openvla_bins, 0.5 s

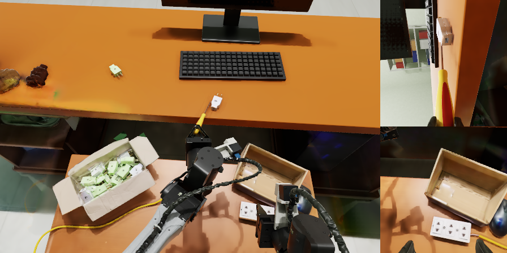R 194 197 598, -1 -34 94, 100 0 1, 57. L 20 11 709, -1 -71 70, -1 70 71, 17. Camera 850, 1 -46 -89

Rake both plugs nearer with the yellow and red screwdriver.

128 128 128 128 128 128 160 120 151 70 109 172 105 0
